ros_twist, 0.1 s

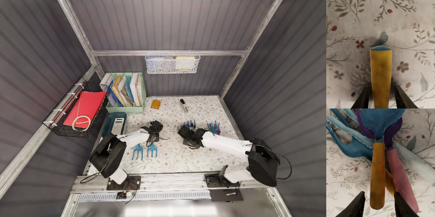R 235 -137 56, 35 -12 -93, -26 -97 2, 43. L 286 139 15, 33 2 -95, 0 -100 -2, 39. Camera -50 59 796, 63 -1 -78, -2 -100 -1

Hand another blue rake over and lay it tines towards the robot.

right_twist: {linear: {x: -0.001, y: 0.002, z: -0.026}, angular: {x: 0.00, y: 0.00, z: 0.00}}
right_gripper: {position: 0.042}
left_twist: {linear: {x: -0.001, y: 0.001, z: 0.016}, angular: {x: 0.00, y: 0.00, z: 0.00}}
left_gripper: {position: 0.040}
